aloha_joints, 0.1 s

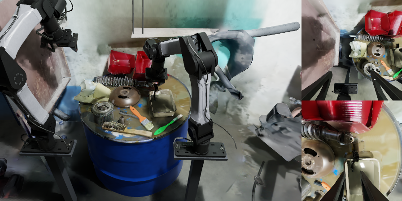R joints 30 101 73 -42 6 24, 346 -123 94, 33 7 -94, 9 -99 -5, 35. L joints -15 77 99 -85 -7 -14, 273 257 319, 46 0 -89, 1 -100 0, 92. Camera -614 -133 790, 77 3 -64, 3 -100 0
[-0.269, 1.339, 1.735, -1.487, -0.116, -0.250, 1.00, 0.529, 1.759, 1.268, -0.739, 0.113, 0.427, 0.38]

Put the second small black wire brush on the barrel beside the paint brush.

[-0.269, 1.339, 1.735, -1.487, -0.116, -0.250, 1.00, 0.504, 1.786, 1.322, -0.705, 0.133, 0.411, 0.39]
